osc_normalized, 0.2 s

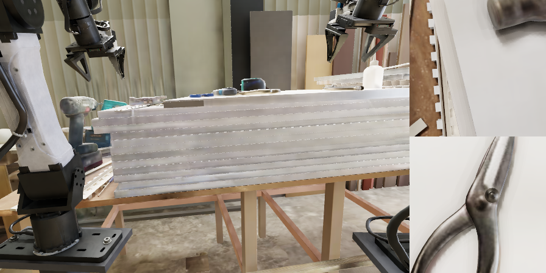R 311 -290 322, 46 12 -88, 24 -97 -1, 92. L 279 346 313, 49 -2 -87, -2 -100 1, 92. Camera -305 11 253, 97 12 -20, 11 -99 -5

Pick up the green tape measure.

[0.051, 0.167, 0.024, -0.005, -0.002, 0.138, -1.00, 0.000, 0.000, 0.000, 0.000, 0.000, 0.000, -1.00]
